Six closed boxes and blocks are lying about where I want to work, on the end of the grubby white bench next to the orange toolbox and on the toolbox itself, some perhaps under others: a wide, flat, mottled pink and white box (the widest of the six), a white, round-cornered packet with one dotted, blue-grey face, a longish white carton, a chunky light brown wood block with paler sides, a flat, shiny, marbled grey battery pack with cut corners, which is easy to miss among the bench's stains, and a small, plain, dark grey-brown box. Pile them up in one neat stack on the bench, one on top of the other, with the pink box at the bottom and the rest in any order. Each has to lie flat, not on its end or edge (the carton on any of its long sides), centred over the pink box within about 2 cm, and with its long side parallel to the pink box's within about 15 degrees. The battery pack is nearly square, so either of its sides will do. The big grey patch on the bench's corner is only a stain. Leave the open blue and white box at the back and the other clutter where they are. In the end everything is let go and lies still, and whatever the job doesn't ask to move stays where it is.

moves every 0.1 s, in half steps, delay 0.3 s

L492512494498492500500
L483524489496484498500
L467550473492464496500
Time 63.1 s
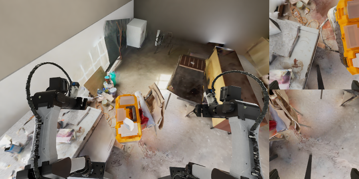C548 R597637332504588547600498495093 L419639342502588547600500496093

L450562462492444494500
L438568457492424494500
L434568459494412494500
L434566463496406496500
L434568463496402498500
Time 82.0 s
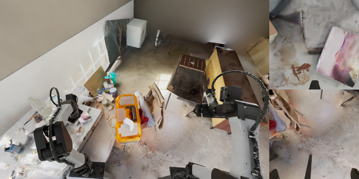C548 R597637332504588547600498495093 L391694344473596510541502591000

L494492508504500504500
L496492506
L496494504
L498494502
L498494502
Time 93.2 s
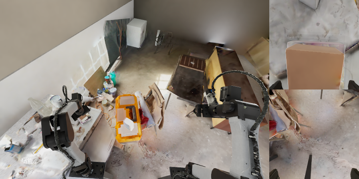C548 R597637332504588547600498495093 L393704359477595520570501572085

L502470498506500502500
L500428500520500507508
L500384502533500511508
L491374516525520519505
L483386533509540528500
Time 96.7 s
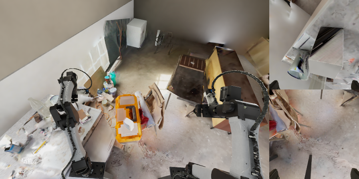C548 R597637332504588547600498495093 L374680386458590513529527408092

L502484500
L502486500
L502492500
hold
hold
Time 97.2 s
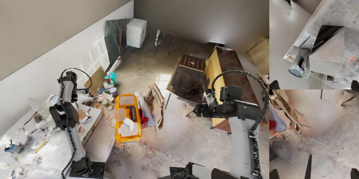C548 R597637332504588547600498495093 L374679386457589514529528409092

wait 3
L474512491496500498500
L449520482
L439526479494500496500
L439536479494500496500
L465574488486502491500
L492618498477504487500
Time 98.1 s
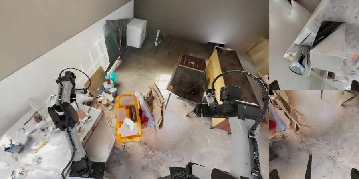C548 R597637332504588547600498495093 L370678385456589514529528408092

L504640502473504483500
L510654498469504481500
L510616496477502485482
L510570498486502491482
L508540498494502492489
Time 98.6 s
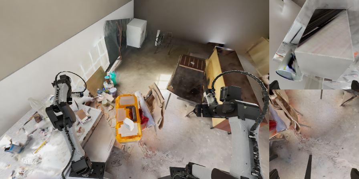C548 R597637332504588547600498495093 L363689382458591506531520407092

L506534498494502494500
L506534498494502494500
L508534498494502494500
L508532496494500494500
L506530496494500494500
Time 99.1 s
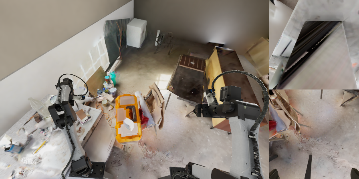C548 R597637332504588547600498495093 L363696381460592501531515406075

L506524496496500496460
L502512498498500498460
L500500500500500500460
L500500500500500500460
L500500500500500500460
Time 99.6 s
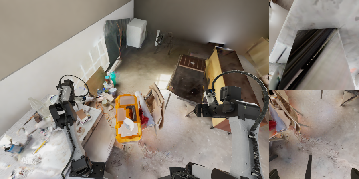C548 R597637332504588547600498495093 L364700380462593498530510405056

L500500500500500500460
L500484500504500502490
L498468500506500504490
L500430500518492507490
L502394500531484513490
L508370496549464520490
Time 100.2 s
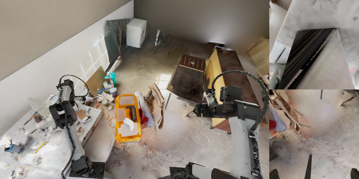C548 R597637332504588547600498495093 L364700380462593498530510405056

L512348497567448525490
L516346499581438528490
L514356503589432528490
L514378501595428524490
L512392501597428520490
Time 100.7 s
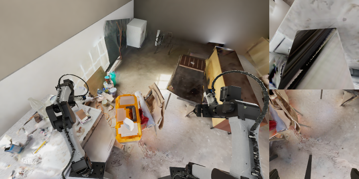C548 R597637332504588547600498495093 L369690376458591506545527415056

L514402501603428515490
L514402503607428513490
L514406505611430509490
L514408507614432505490
L512416507618434499490
